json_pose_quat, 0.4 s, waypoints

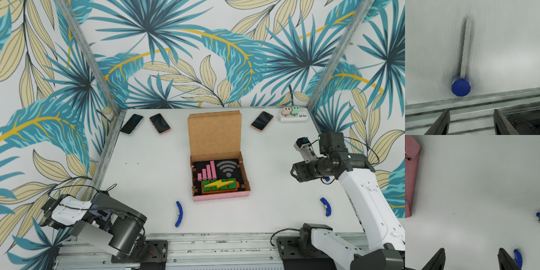R 232 -304 171, 40 11 -91, 25 -97 0, 56. L 80 450 52, 9 -8 -99, -12 -99 7, 48. Camera -128 65 859, 62 0 -78, -2 -100 -2
{"right": {"position": [0.232, -0.304, 0.171], "rotation": [0.029, -0.969, -0.122, -0.211], "gripper": 0.056}, "left": {"position": [0.080, 0.450, 0.052], "rotation": [0.038, 0.996, -0.057, 0.049], "gripper": 0.048}}

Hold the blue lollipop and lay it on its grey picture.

{"left": {"position": [0.094, 0.460, 0.053], "rotation": [0.015, 0.987, -0.132, 0.091], "gripper": 0.049}}
